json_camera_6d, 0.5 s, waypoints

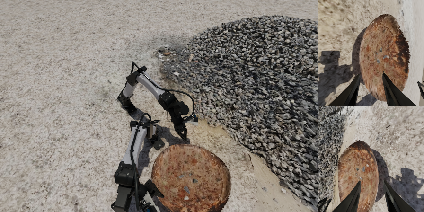R -3 414 810, 71 58 40, -64 77 0, 46. L 149 182 1082, 39 91 15, -2 18 -98, 45. Camera 1087, 0 -66 -75
{"right": {"position": [-0.003, 0.414, 0.810], "rotation": [0.305, 0.252, -0.918, -0.637, 0.771, 0.000], "gripper": 0.046}, "left": {"position": [0.149, 0.182, 1.082], "rotation": [0.921, -0.381, -0.083, -0.016, 0.175, -0.984], "gripper": 0.045}}

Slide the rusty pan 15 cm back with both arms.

{"done": true}
